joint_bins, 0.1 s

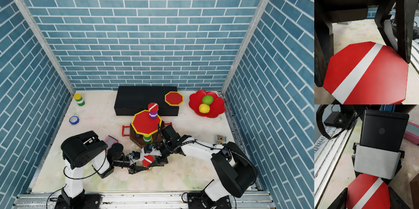R joints 38 87 42 -17 -47 -52, 171 -21 97, -19 78 -60, 97 22 -3, 57. L joints -41 116 19 73 47 18, 171 -10 41, -2 -96 -28, -100 2 1, 46. Camera -120 -52 890, 64 -2 -77, -1 -100 1

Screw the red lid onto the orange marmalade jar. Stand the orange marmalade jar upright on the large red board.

128 128 127 129 128 128 123 128 128 128 128 128 128 94
